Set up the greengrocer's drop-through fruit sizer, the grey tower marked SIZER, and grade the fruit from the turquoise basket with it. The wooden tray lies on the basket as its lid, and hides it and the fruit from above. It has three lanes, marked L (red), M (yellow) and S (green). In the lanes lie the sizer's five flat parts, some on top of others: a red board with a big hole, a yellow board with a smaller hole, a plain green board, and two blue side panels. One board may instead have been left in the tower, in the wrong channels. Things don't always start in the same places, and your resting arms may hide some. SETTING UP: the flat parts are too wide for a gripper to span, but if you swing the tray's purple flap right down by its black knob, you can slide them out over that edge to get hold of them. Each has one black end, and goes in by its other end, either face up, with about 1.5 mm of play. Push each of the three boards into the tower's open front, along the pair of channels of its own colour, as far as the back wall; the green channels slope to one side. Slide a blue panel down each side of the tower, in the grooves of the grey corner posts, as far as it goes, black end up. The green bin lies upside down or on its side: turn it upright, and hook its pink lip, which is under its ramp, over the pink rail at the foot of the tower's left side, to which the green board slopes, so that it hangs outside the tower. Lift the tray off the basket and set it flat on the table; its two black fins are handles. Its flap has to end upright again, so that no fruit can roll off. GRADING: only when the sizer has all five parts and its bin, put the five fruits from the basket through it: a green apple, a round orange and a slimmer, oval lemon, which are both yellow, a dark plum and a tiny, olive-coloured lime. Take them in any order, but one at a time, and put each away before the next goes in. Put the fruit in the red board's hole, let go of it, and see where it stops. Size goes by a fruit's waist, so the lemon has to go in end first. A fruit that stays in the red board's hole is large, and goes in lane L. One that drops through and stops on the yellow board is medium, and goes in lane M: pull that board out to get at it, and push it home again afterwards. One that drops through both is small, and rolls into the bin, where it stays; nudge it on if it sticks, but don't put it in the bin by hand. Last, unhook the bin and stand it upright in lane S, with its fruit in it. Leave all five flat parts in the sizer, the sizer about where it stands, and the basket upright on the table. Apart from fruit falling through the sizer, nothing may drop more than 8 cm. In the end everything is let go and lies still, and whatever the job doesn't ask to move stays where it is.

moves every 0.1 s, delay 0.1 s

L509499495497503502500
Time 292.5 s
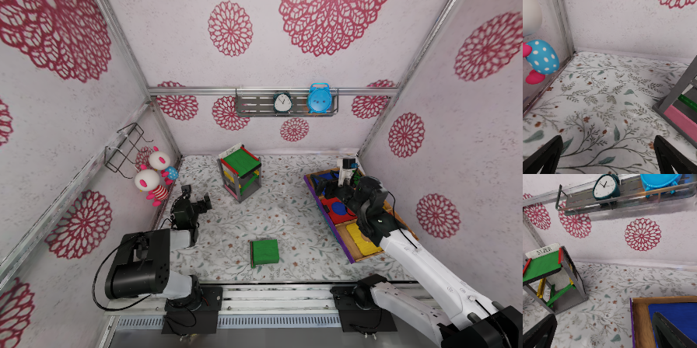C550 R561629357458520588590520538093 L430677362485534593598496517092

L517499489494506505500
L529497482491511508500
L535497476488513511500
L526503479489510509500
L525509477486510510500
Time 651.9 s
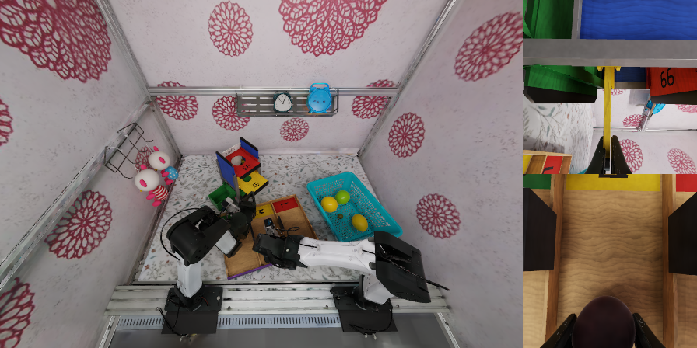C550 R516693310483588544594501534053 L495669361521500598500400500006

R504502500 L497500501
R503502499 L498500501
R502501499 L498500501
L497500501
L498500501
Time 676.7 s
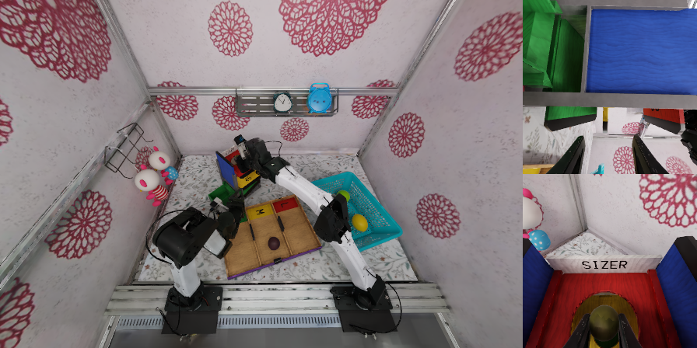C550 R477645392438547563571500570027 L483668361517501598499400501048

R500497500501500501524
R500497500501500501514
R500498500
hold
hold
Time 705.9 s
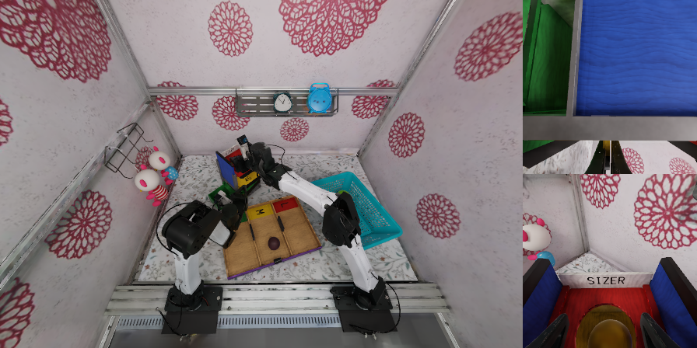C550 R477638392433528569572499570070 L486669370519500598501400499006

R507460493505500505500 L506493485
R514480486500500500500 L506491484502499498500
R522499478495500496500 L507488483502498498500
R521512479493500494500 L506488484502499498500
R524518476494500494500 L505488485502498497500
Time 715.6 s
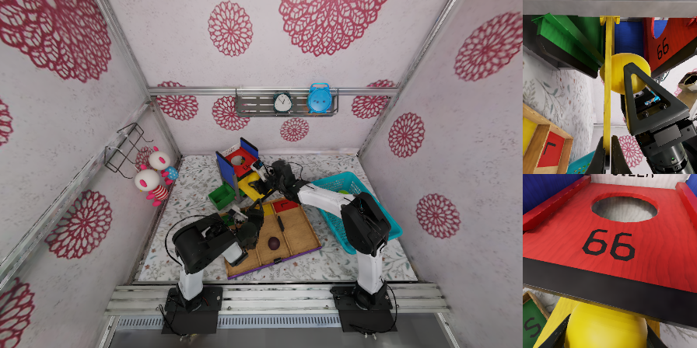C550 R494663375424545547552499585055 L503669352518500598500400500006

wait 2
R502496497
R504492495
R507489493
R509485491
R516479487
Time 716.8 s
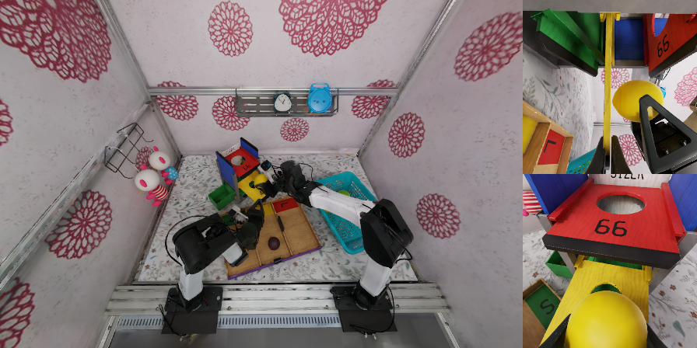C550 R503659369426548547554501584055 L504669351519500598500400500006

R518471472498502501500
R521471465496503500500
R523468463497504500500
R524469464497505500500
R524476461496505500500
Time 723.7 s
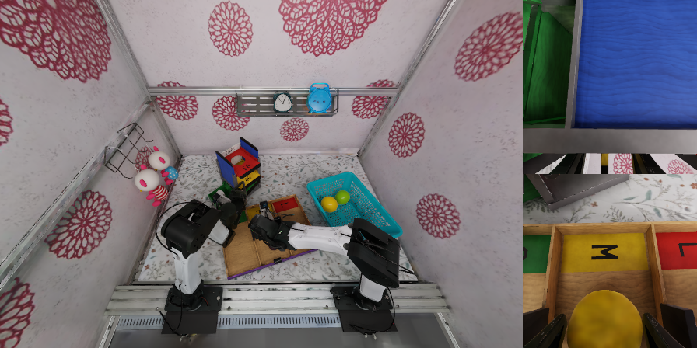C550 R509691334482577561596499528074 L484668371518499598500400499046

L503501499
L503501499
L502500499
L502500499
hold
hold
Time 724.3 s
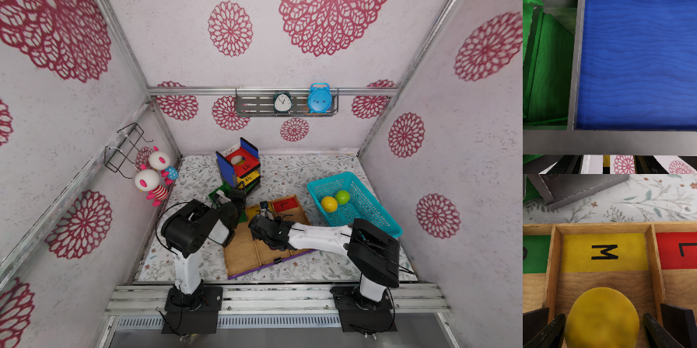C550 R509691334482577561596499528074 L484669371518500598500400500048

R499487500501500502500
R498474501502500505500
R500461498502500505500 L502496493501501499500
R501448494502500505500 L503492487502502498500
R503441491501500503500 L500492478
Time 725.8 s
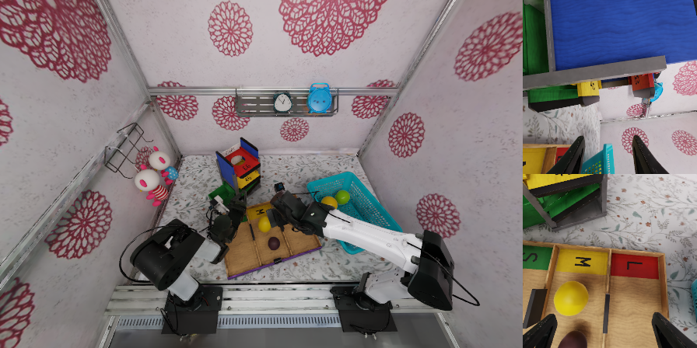C550 R527663338479578559591494540092 L487661353530499595516401494048

R524493506501483498500 L506504484499507513500
R525493508502481498500 L505505483498508514500
R534494510501480497500 L507501480499510516500
R526494507502485499500 L505501484500508512500
R522493505502483499500 L503506486499508513540
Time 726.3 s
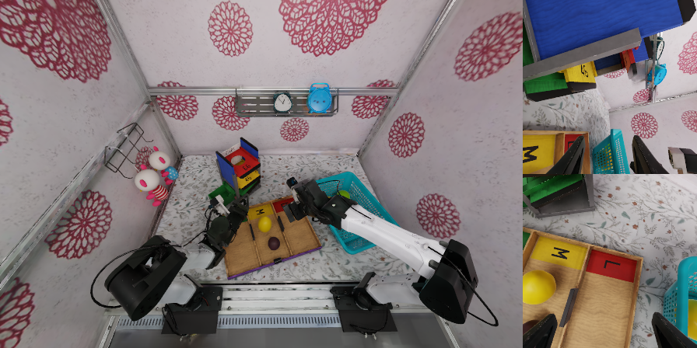C550 R539662343476579556585489552092 L489659348537503593529405491048

R524495504501480498500 L501512487498508515540
R533494509501479497500 L500508485499510517525
R526495505501484498500 L500505489499508512500
R522495501501482498500 L496507492499507513500
R523494501501480498500 L493510494499508514500
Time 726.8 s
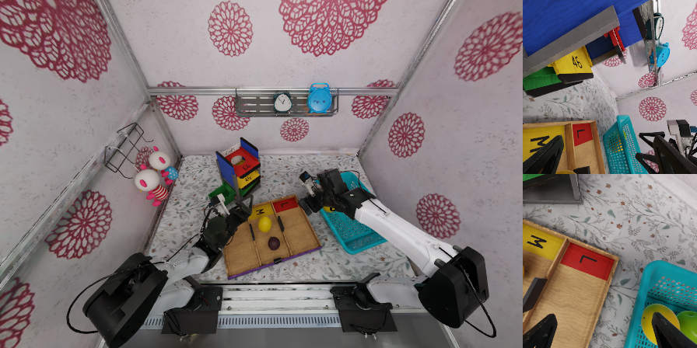C550 R554661351472580553576485563092 L491658344546508589543411486091

R532492505501479498500 L491507494500509515500
R524491503502483499500 L494503494501508511500
R520493501502481499500 L495504495501509512500
R522499499501479499500 L492504498501510513500
R531502502500478498500 L487502501502510514500
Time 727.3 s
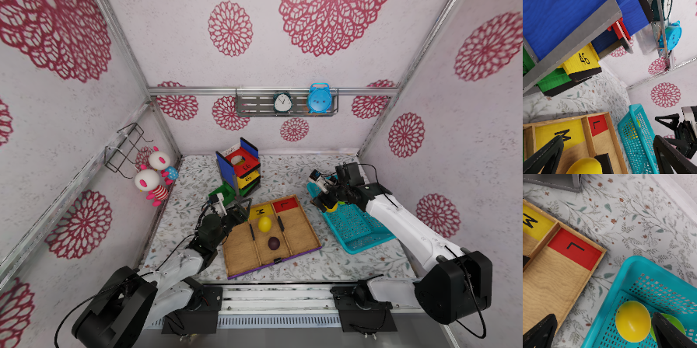C550 R566660354467581549564481574092 L488661343551517585556419483091

R524502501500483499500 L493497500503509510500
R519504496500481499500 L494497500503510510500
R521506493500479499500 L492498502503511511500
R530507495500478499500 L485498505504511513500
R523505495500483500500 L491496503504510510500
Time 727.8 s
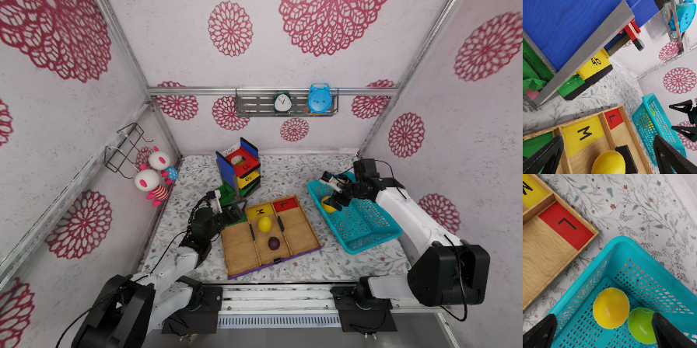C550 R580662356465583543550478584092 L482663345554525580566428478091

R518510493500482501500 L492499501504511511500
R518513491501481501500 L490502502503512512500
R523517492501481501500 L485503505503512513500
R519527493501486501500 L484503506503512514500
R505534494501488503500 L486503504503514515500
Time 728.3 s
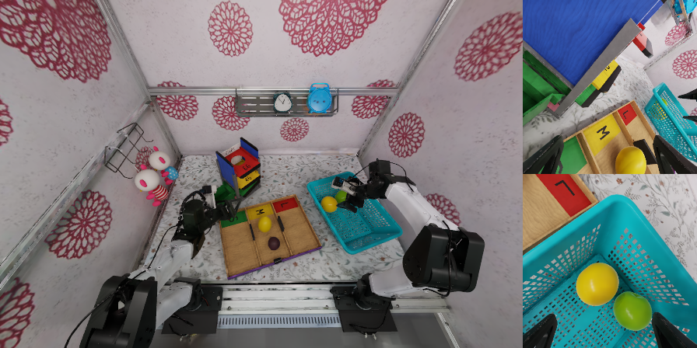C550 R594669357463585537536476590092 L475664348557531576573439470091

R496540494501490504500 L485504503503514515500
R493530494500493505500 L482506504503515517500
R493515497501495505500 L478508505503517520500
R493501499503497505500 L475509505503518521500
R493499497502497505500 L475510504503519522500
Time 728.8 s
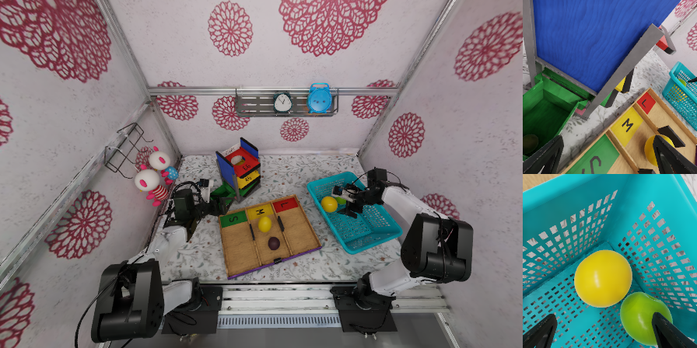C550 R595680356461586533529477593092 L467666352559541570579455459091

R492500495501498505500 L475511502502519522500
R492501493499498506500 L476513501501519522500
R493500493499498505500 L475512501501519522500
R496498496500499503500 L474512500501519522500
R498499496 L474514499501517521500
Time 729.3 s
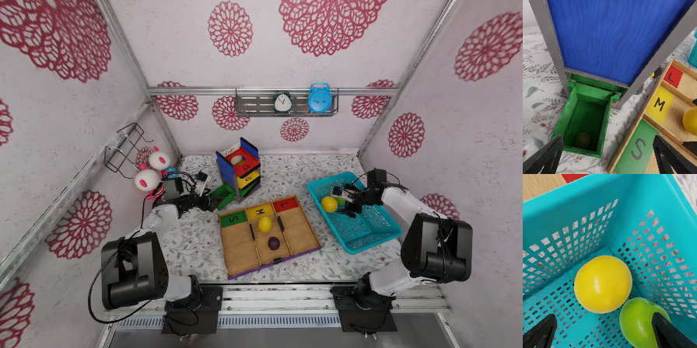C550 R594681356458584535527475593092 L455668358557556561580480443091

R500499496 L474515499501516520500
R501498498 L481523496500512515500
R501497499 L488525495499508510500
R501497500 L493526494498505505500
L496518495498502502500
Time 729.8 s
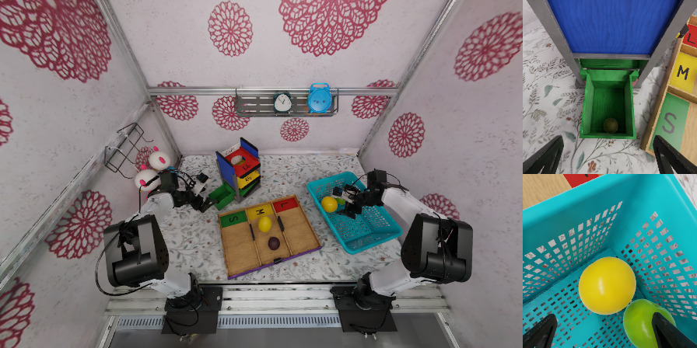C550 R593681355457584534528477593092 L446674361553567553571500429091

L497517495
L498515495
L498516496
L498516496
L498515496
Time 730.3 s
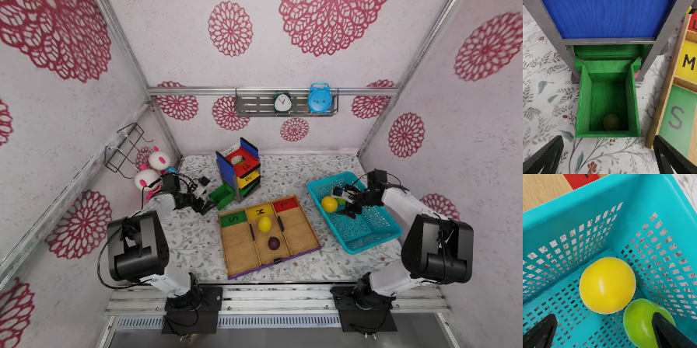C550 R593680355457584534527476593092 L446679360552569551568502427091

L498513496
L498513496
L498511496
L498508496
L498506496
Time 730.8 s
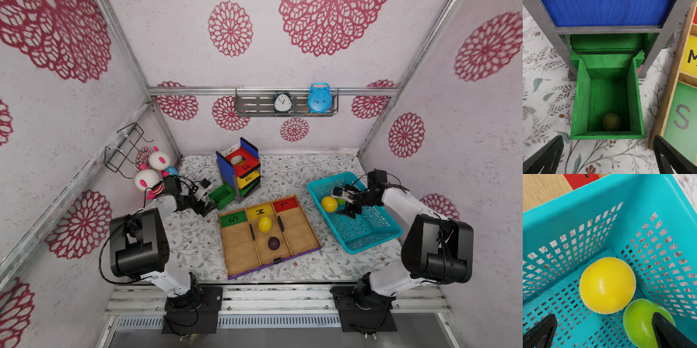C550 R593680355457584534527476593092 L445683360552569551568502427091

L498505495
L498505495
L498505495
L499504495
L500503497
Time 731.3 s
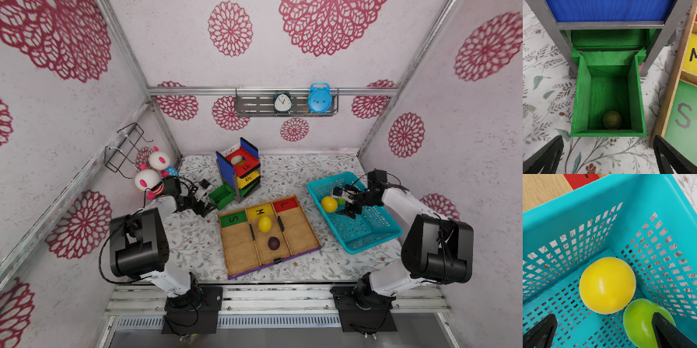C550 R593680355457584534527476593092 L445684360552569551569502428091

L501502498
hold
hold
hold
hold
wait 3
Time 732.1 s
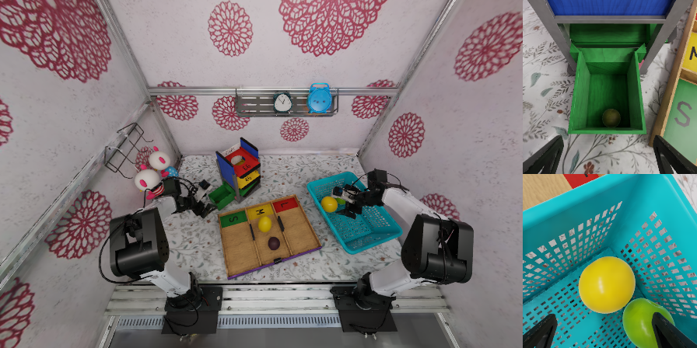C550 R594680355457584534528476593092 L445685359552569551569501428091

hold
R500500499503501500500
R500500498505503500500
R499501497509505499500
R499503495510507499500
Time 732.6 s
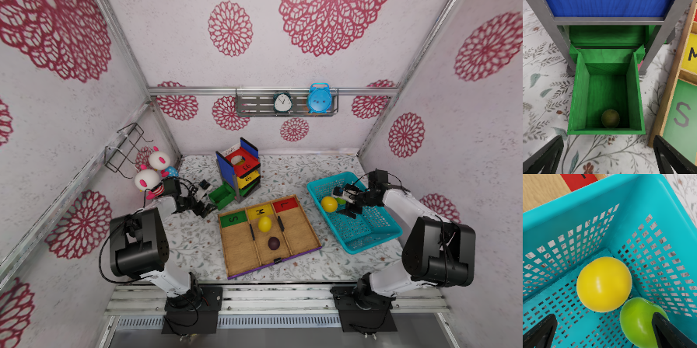C550 R594679355458583538528472592092 L445685359552568551569501428091

R499505498508506499500
R500503503505504500500
R497510509503503500500
R493519510
R490527510
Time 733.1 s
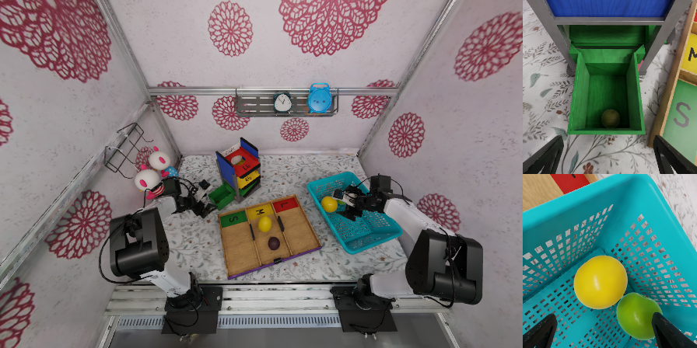C550 R594678355462579548532463587092 L445685359552568551569500428091

R488532510
R492527506497501501500
R493524506
R493522506
R491524505
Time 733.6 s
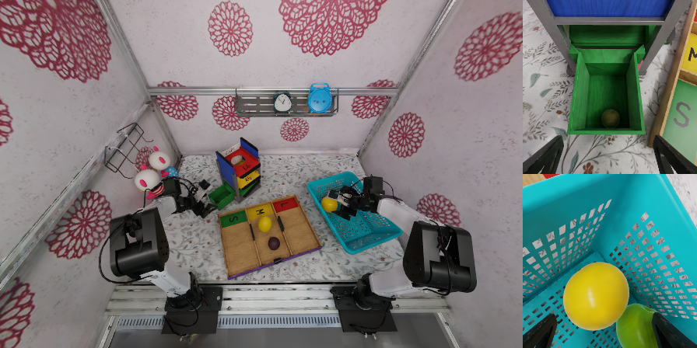C550 R592684359462579548533462587092 L445685359552568551569500428091

R492523502497501502500
R493521500497501502500
R493520501
R492521501
R492523500497500501500
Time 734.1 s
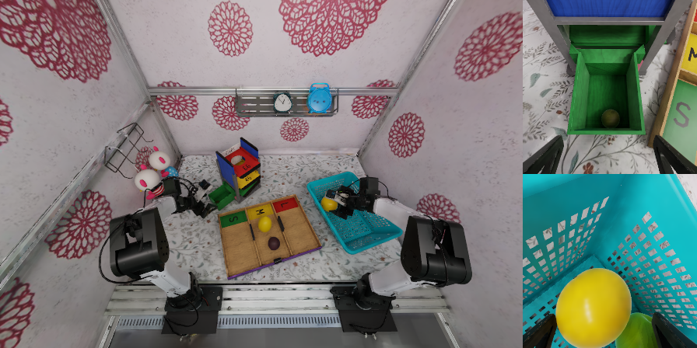C550 R590687361462578549533462586092 L445685359552568551569500428091

R493523500497500501500
R494521499
R494518498497500501500
R495515497
R495515496497501501500
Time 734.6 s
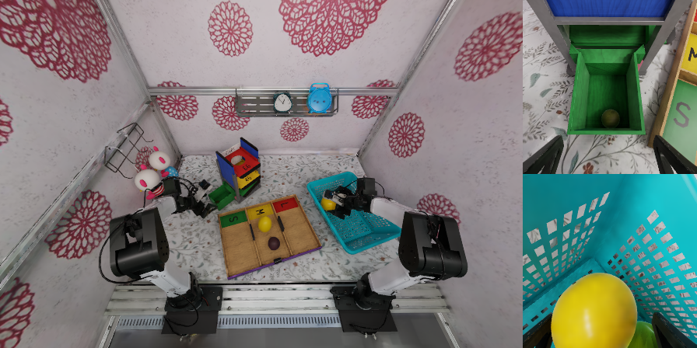C550 R590690362462578549533462587092 L445685359552568551569500428091

R495515495497501501500
R495515495497500501500
R496513496497500501500
R498507498
R499502499
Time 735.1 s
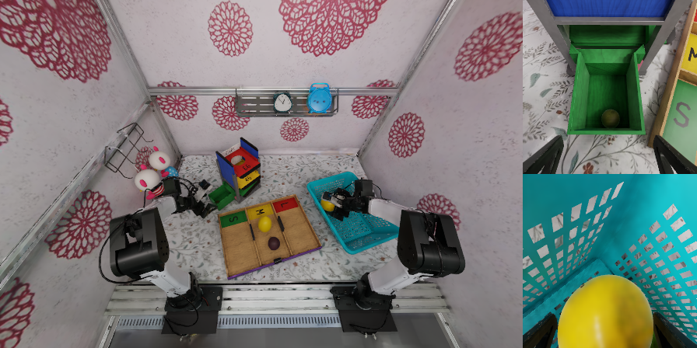C550 R589693361461579547533464587092 L445685359552568551569500428091

hold
hold
hold
R500500499500500500495
R500500499500500500495
R500499500500500500494
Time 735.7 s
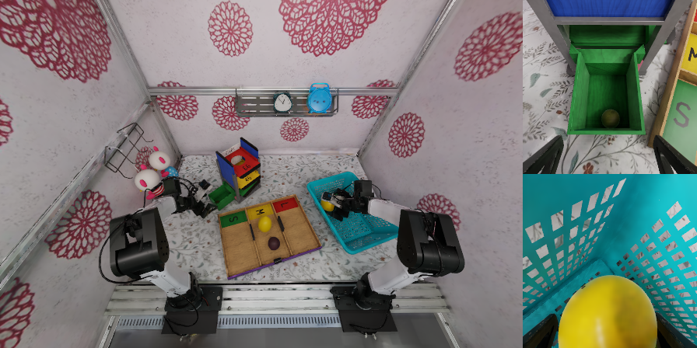C550 R588694361461579547534465587089 L445685359552568551569500428091

R500499500500500500494
R500499501500500500494
R500499501500500500494
R500499501500500500494
R500499501500500500494
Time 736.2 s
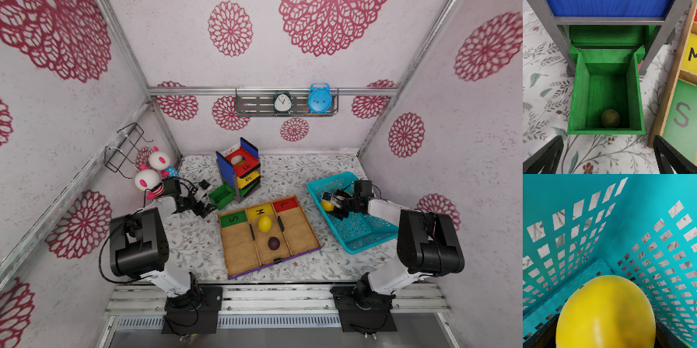C550 R588694361461579547534465587078 L445685359552568551569500428091

R500499500500500500494
R500499500500500500494
R500499500500500500494
R500499500500500500494
R500499500500500500494
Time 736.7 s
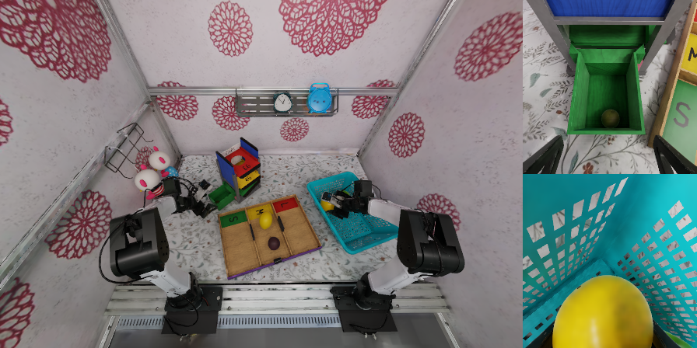C550 R588694361461579547534465587069 L445685359552569551569500428091

R500499500500500500494
R500499500500500500494
R500499500500500500495
R500499500500500500507
hold
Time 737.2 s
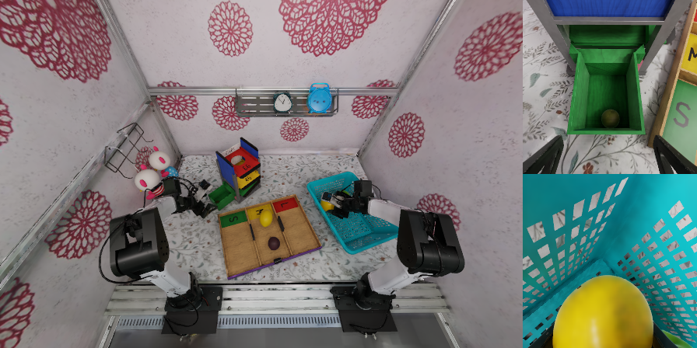C550 R588694361461579547534465587067 L445685359552569551569500428091

hold
hold
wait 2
R501486501502500499500
R502473502505500499500
R504452500505500499500
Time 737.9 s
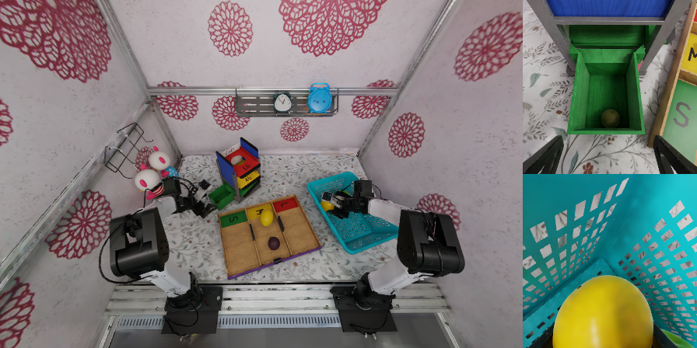C550 R588693361461580546534466588067 L445685359552569551569500428091

R506436499504500499500
R504428498501500500500
R501430494497499501500
R482446491494501506500
R464459490493503510500
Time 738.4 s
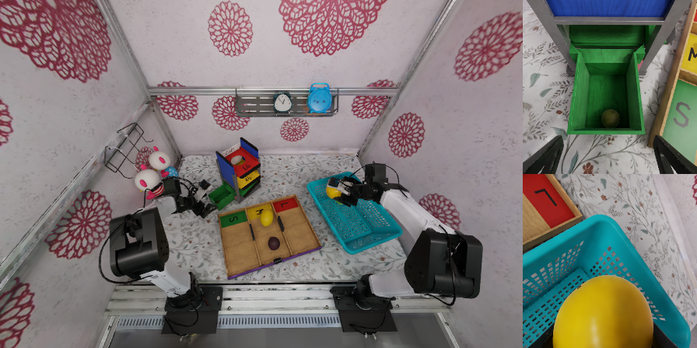C550 R588665364462576552534459585067 L445685359552569551569500428091

R454474490493504512500
R451479495495505513500
R458479501498507512500
R474482505500507509500
R474479509503508509500
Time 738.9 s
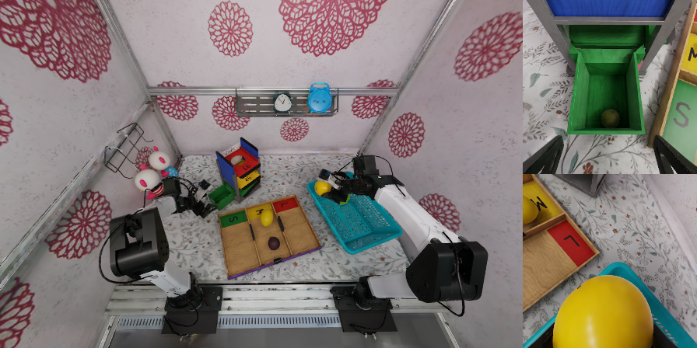C550 R571657359454576545539472587067 L445685359552569551569500428091

R471475512505508509500
R463471514506508510500
R470473513506506509500
R472472515507507509500
R471473516506508510500
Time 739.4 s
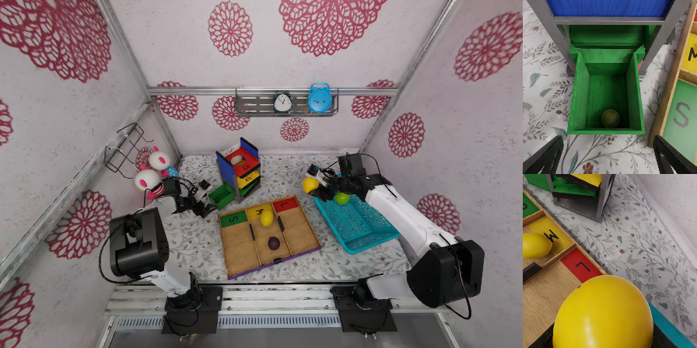C550 R557653359449572547546477586067 L445685359552569551569500428091

R464471516506508511500
R469475515507506509500
R470476516506507510500
R469479518505508510500
R462476519505508511500
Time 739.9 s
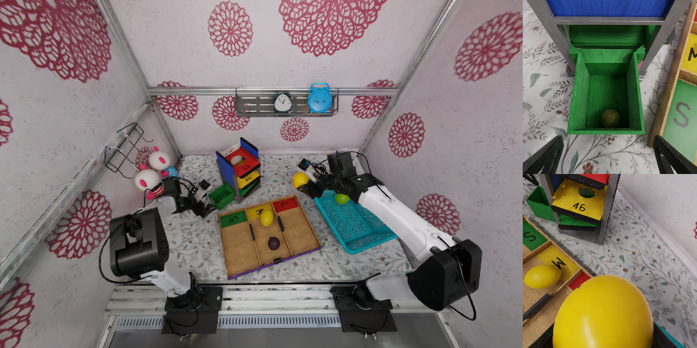C550 R546646360445567550552480583067 L445685359552569550569500428091

R469480518505506509500
R469480518505507510500
R468479518505508510500
R461476519505508512500
R468479517505506510500
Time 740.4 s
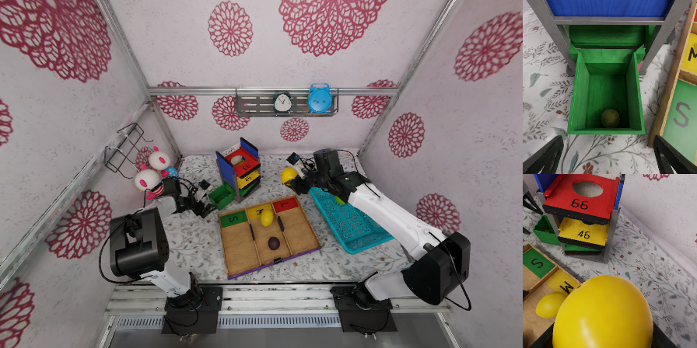C550 R532641361442561554559486579067 L445685359552569550569500428091

R468478518505507511500
R467477519505508511500
R460474520506509512500
R467478516506507510500
R468479518505507511500
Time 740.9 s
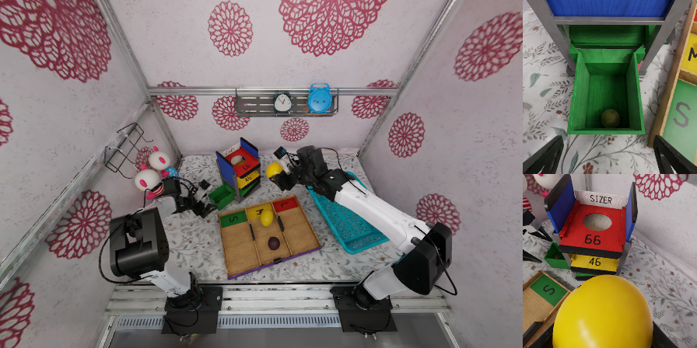C550 R517635362439555557564492577067 L445685359552569550569500428091

R467478522505507511500
R460476525505508512500
R469481521505506510500
R469486522505505508500
R469487529505506508500
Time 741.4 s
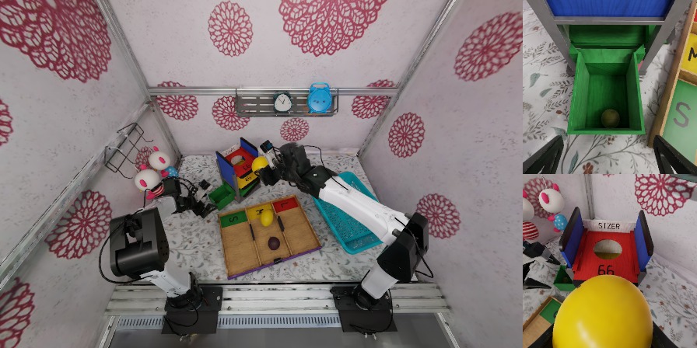C550 R504631365437550559568498574067 L445685359552569550569500428091

R467487533505506507500
R467493537504505506500
R467497537504503504500
R472500535503503503500
R473504536503503502500
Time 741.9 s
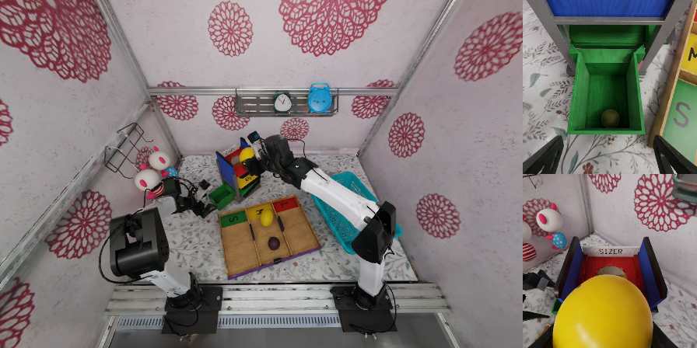C550 R492628375436545563570500571067 L445685359552569550569500428091

R472507536502502501500
R475506532
R479513528
R483520523
R487525519
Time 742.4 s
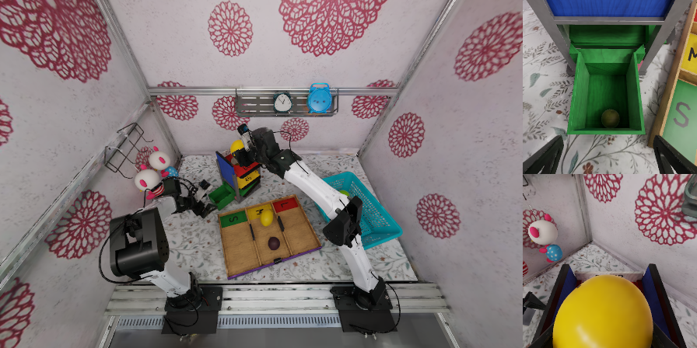C550 R481628387435542564570500571067 L445685359552569550569500428091

R490530515
R494532512
R493527512
R493520512503502502500
R494508511505502503500
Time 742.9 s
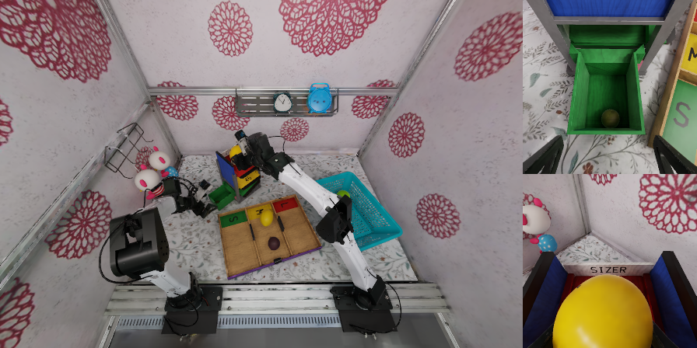C550 R479638389437547562571500571067 L445685359552569550569500428091

R494504511505502503500
R494503511505502503500
R494504511505502503500
R494508511505501503500
R495512511504501503500
